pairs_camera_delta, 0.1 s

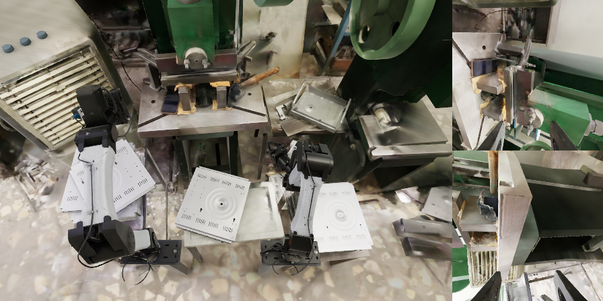R 205 -12 1153, -46 -60 66, 25 63 74, 56. L -344 -171 801, -9 -59 80, -9 -80 -59, 47. Camera 966, 0 -51 -86

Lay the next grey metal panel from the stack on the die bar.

R: position x=-30 y=-10 z=+5 rotation rx=+1.5 ry=-0.8 rz=+0.3 grip=+1 | L: position x=+0 y=+0 z=+0 rotation rx=-0.1 ry=+0.0 rz=+0.1 grip=+1
